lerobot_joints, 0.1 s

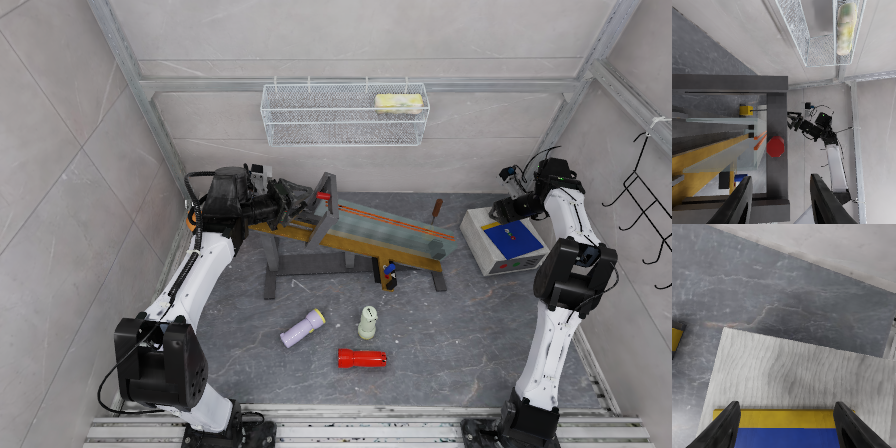R joints -18 137 128 -54 -20 -33, 558 -424 128, 51 18 -84, 34 -94 0, 68. L joints -6 90 79 -15 45 -59, 433 140 323, 55 -78 -31, 2 -36 93, 44. Camera -114 72 896, 63 0 -77, -1 -100 0
{"right_j1.pos": -17.8, "right_j2.pos": 136.6, "right_j3.pos": 128.2, "right_j4.pos": -54.4, "right_j5.pos": -19.5, "right_j6.pos": -33.2, "right_grip.pos": 73, "left_j1.pos": -6.3, "left_j2.pos": 90.1, "left_j3.pos": 79.1, "left_j4.pos": -14.6, "left_j5.pos": 44.8, "left_j6.pos": -59.4, "left_grip.pos": 47}

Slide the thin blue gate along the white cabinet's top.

{"right_j1.pos": -17.1, "right_j2.pos": 139.8, "right_j3.pos": 126.1, "right_j4.pos": -51.8, "right_j5.pos": -18.7, "right_j6.pos": -32.3, "right_grip.pos": 74, "left_j1.pos": -6.3, "left_j2.pos": 90.1, "left_j3.pos": 79.1, "left_j4.pos": -14.6, "left_j5.pos": 44.8, "left_j6.pos": -59.4, "left_grip.pos": 47}
